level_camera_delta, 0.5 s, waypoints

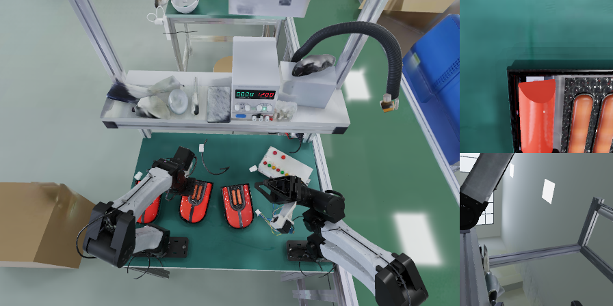R 95 626 263, -90 -42 8, 40 -90 -17, 44. L -166 901 353, 5 99 12, 99 -3 -16, 19. Camera 971, 1 86 50, 100 -1 0

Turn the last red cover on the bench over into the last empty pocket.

R499500499500499501501 L499501497498500501496
